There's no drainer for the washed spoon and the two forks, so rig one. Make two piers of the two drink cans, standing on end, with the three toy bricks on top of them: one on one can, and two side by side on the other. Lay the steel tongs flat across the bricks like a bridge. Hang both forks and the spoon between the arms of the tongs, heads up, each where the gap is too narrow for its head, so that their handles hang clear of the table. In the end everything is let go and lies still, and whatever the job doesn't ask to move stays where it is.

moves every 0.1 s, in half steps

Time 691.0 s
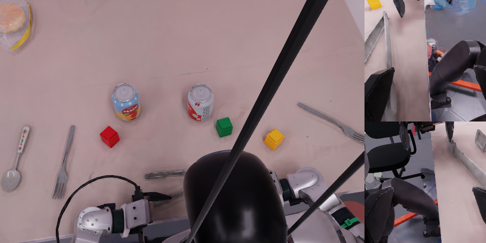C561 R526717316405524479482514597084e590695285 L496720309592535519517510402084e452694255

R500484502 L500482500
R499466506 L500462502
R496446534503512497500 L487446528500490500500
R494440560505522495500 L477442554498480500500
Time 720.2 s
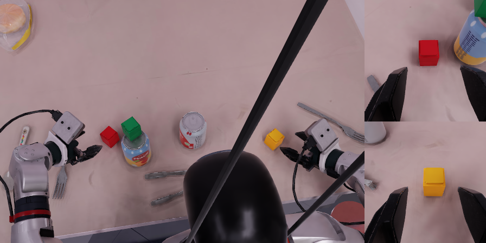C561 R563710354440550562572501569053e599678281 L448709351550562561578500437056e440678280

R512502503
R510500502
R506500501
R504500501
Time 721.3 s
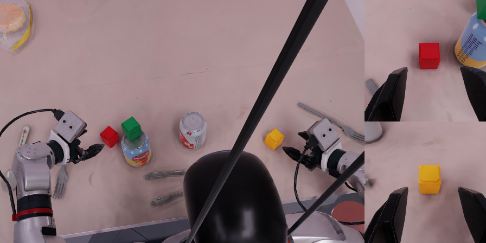C561 R564710355441551563573500568053e599678281 L449710352550561562578500437056e441679282

L515546522498502501500
L515546524
L510544519
L507536514
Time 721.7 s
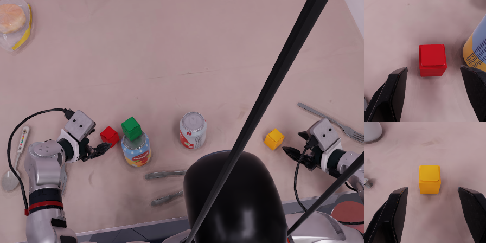C561 R564710355441551563573500568053e599678281 L451717356551561561577500437056e443683286

L507530512498502501500
L506522510
L507520506
L505516503
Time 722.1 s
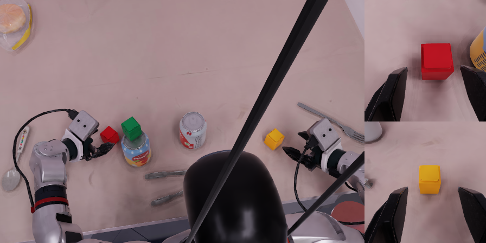C561 R564710355441551563573500568053e599678281 L452721358550561561577499436056e445684288

L505512503
L505508503
L506508501
L504506501500502502462
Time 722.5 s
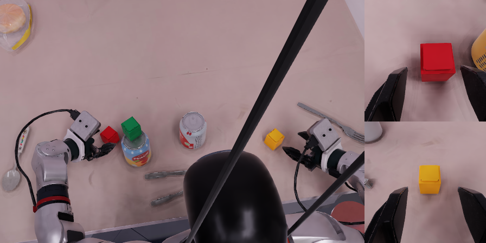C561 R564710355441551563573500568053e599678281 L453722359550562561577499436049e446685289

L504504501500502500462
L504502499500502500476
L504502499500502500486
L504502499500502500486
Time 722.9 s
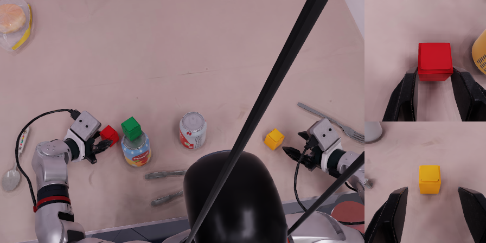C561 R564710355441551563573500568053e599678281 L453722359550561561577500436032e446685289

L502502499498502500486
L502488499
L500474500
L498448489
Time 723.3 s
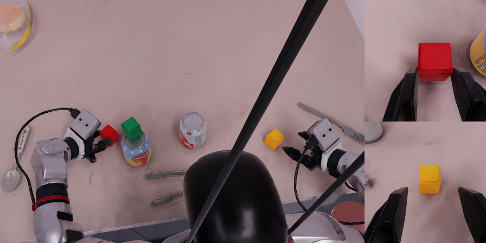C561 R564710355441551563573500568053e599678281 L453720359550562560577500436032e445683288

L496428483502502500490
L496406456
L499398436504504499490
L524396424505508497490
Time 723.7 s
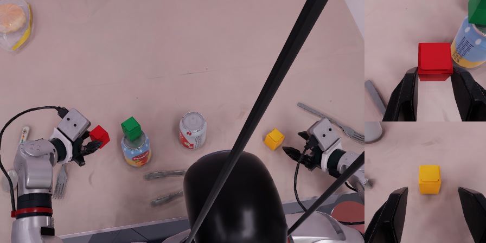C561 R564710355441551563573500568053e599678281 L451706349550564559576501435032e440676280

L550396426507514496490
L562426447505514495490
L556456470505512497490
L543480485505508497490
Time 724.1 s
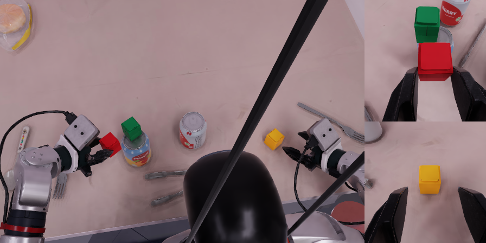C561 R564710355441551563573500568053e599678281 L460696340556562555570500429032e438671271

L527492488502506500490
L521492491
L516494493500502500490
L512496493
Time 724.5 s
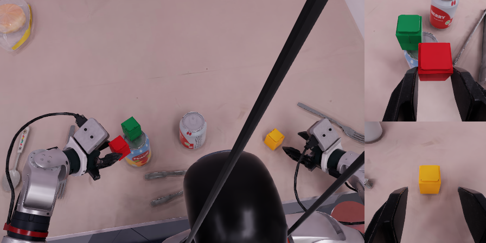C561 R564710355441551563573500568053e599678281 L465695338558561553568500426032e438671270

L510498494500502500490
L510496494
L509496496500502500490
L505496497
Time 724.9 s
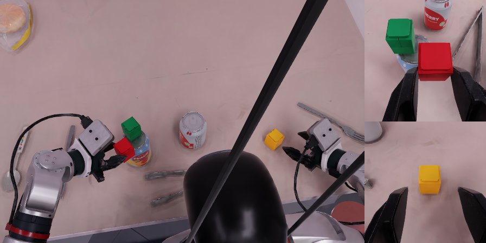C561 R564710355441551563573500568053e599678281 L468695337560561552566500425032e438671270

hold
L496500499
L494500501
L494498501
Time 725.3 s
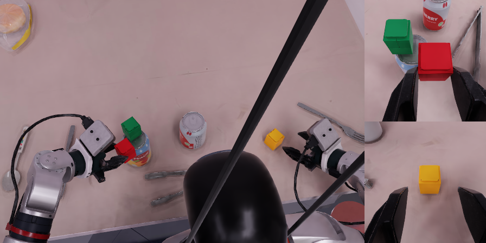C561 R564710355441551563573500568053e599678281 L468695337560562551566499424032e438671270

L496498501
L496500501
hold
hold
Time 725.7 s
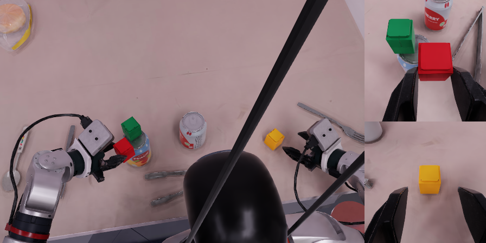C561 R564710355441551563573500568053e599678281 L467695337559561552566499425032e438670270

hold
hold
R495506505 L504502507
R489514510 L508506516
R482530516 L515512524
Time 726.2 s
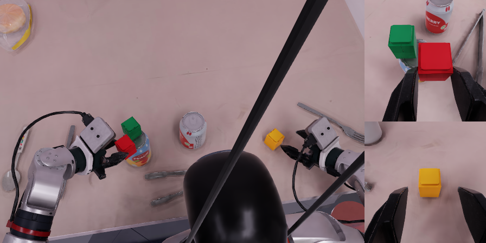C561 R563711356441550563573500568053e599679283 L469694339560561553566500425032e438671272

R477542519 L517520525496496499490
R477546517499502498500 L516522520
R478544513 L513520515
R483536510 L510516511
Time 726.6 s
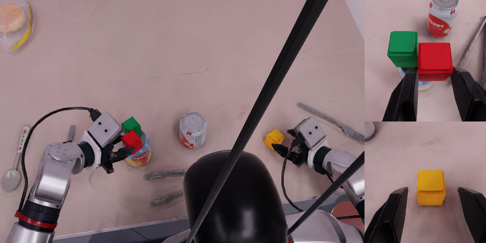C561 R559717360442550564574499568053e597684286 L471697343559561553567499426032e438673276

R486528509 L508514508
R488522505 L507512506
R489518504 L505508505
R491514504 L505506503
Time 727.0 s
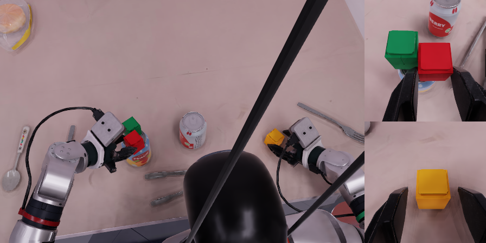C561 R558720361442551564574500567053e596686288 L472698343559561553567499426032e438674277

R491510504 L503504503
R493508503 L504502501501500502516
R494506501 L504502501501500502516
R494504501500500500465 L504500501500502500512
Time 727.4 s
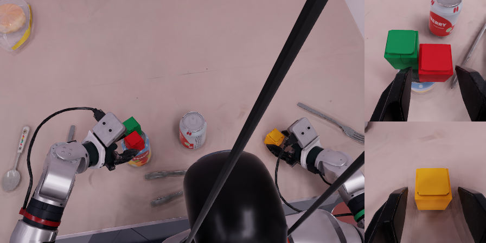C561 R558722362442551564574500567046e595686289 L472699344558562553568500426046e439674277

R494502501500500500465
R494502501500498500478
R492500498500498502486 L502502499
R494502499500498500486
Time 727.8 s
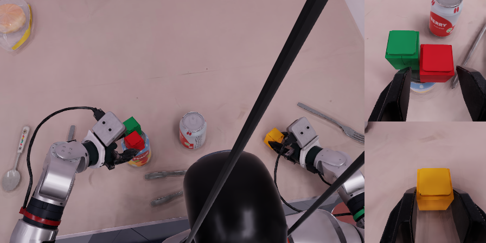C561 R557722362442551564574500567032e595687289 L472699344558562553568499426047e439674277

R496502499500500500486
R499502498 L499496496
R499500498 L494490492
L485478486
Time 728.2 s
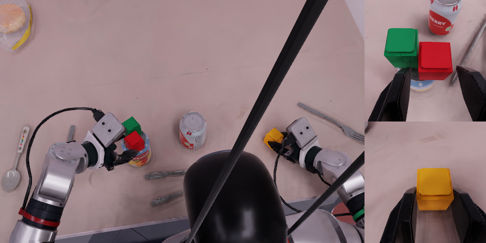C561 R557722362442551564574499567032e595687289 L471698343558562552567499426047e438673276

L479468483
R500488500 L474460478
R500476500 L473456475
R494456501 L483466486
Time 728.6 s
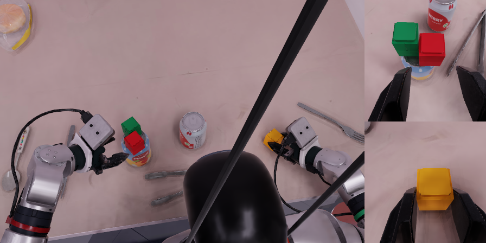C561 R557720361442552563574500568032e596686289 L467693339558563552567499426047e437669272

R485438503 L493478496
R461440499 L500490502
R442446494500500500490 L498494501
R432454492 L498496501
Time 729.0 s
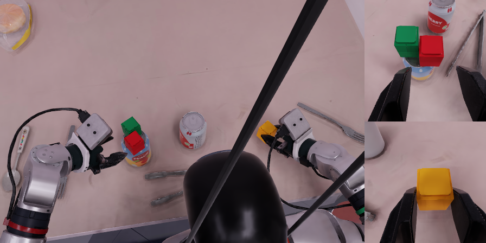C561 R551712361443552564574499567032e597683291 L467692339558562552567500426047e437669272

R431458488498496500490 L498496501
R430464483496494499490 L498496501
R433468480496492499490
R434470476496490499490
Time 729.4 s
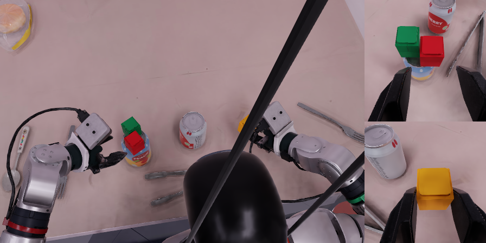C561 R537703360440551562571498570032e594683301 L467691339558562553567499426047e437669272

R434472476496490499490
R438474477494490499490
R459486482494492499490
R467492484494494501490
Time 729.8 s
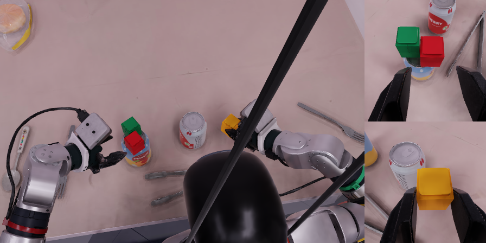C561 R528698357438552558567498574032e591683309 L467691339558562553567499426047e437668272

R468490488498494501490
R465484490500494502490
R473488492
R477490494500496502490
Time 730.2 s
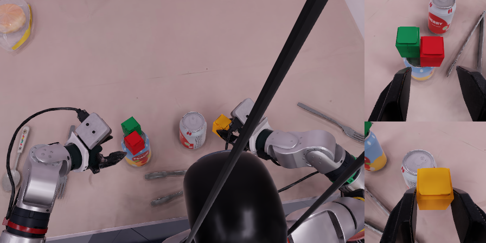C561 R522695355436552557565498576032e589683313 L466691339558562553567499426047e437668272

R481492495
R482492498
R484490498500498502490
R484492496
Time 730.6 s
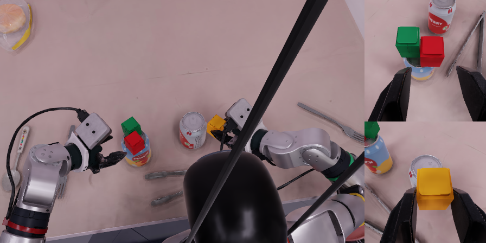C561 R519694354434551555564498577032e587683315 L466691339558562553567499426047e437668272

R486492499
R490494500
R495496503
R499498504
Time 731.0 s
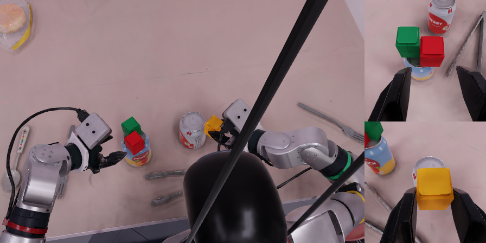C561 R518694353434551555563498578032e586682317 L466691339558562553567499426047e437668272

R499496504
R499496506
R499496504
R499496504
R500496502
hold
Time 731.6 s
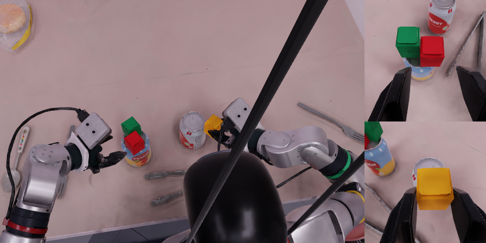C561 R517693354434551555563499577032e586682317 L466691339558562553567499426047e437668272

hold
hold
R492502508
R485506513
R472514524
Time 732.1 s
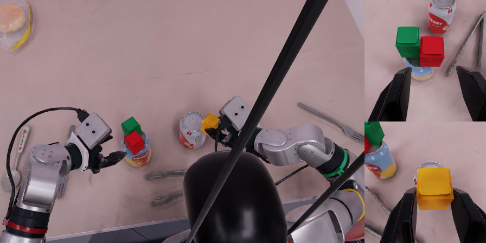C561 R516693355433551554563500578032e584683318 L466691339558562553567499426047e437668272

R466518531
R466520531
R471522528
R478518524
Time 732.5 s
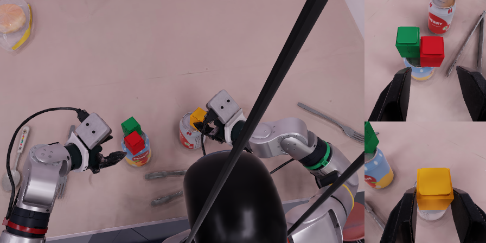C561 R509696360433551555563500577032e578685322 L466691339558562553567499426047e437668272

R481514520
R487510513
R489508510
R492506506
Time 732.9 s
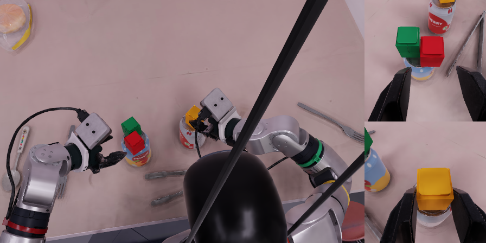C561 R507698362434552555564500577032e575686324 L466691339558562553567499426047e437668272

R493504504
R493502503
R495500503
R498500501502500500522
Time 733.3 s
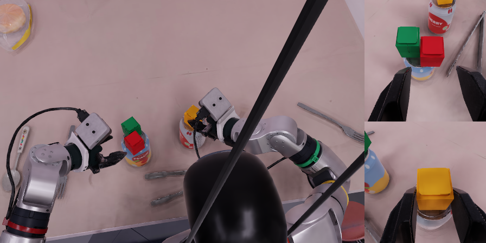C561 R506699363434551555564500577032e575686324 L466691339558562553567499426047e437668272

R498500500502500500522
R498500500502500500515
hold
hold
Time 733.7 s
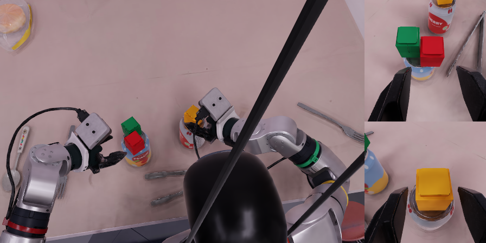C561 R506699363434551555564499577053e574686324 L466691339558562553567499426047e437668272

hold
hold
hold
hold
R506492493
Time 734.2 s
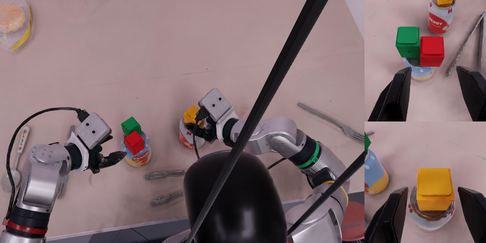C561 R506699363434551555564499577053e575686323 L466691339558562553567499426047e437668272

R513484487
R528474478
R537466474500498498500
R536472480507496489500
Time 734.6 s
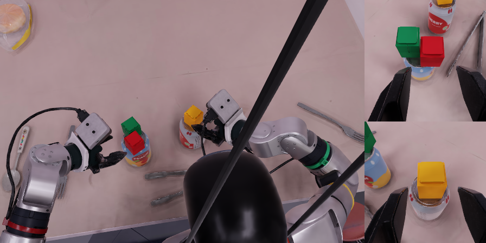C561 R511695360435551556564497577053e578684323 L466691339558562553567499426047e437668272

R531482489513494480500
R528496503519492472500
R526504512522492466500
R526512519525492463500
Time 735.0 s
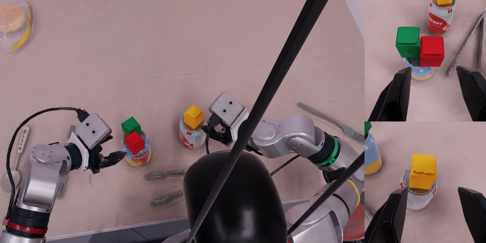C561 R515693360440555558557479579053e580679324 L466691339558562553567499426047e437668272

R528516521524492460500
R532516522524490460500 L515492497501504502500
R532516522524490458500 L529484492503510505500
R532516522524490460500 L554482482503518507518
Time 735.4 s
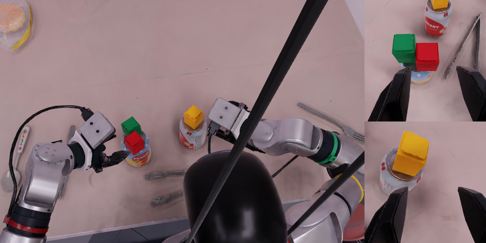C561 R519696362448559562543455578053e581675325 L470689338559562552564502423052e437668272

R530516521523490462500 L569486477500522508518
R524512518517494473500 L556494480499518506509
R521508515514494477500e508470500 L555514476495516505500
R521506515514494475500e508466500 L562528473494518507500
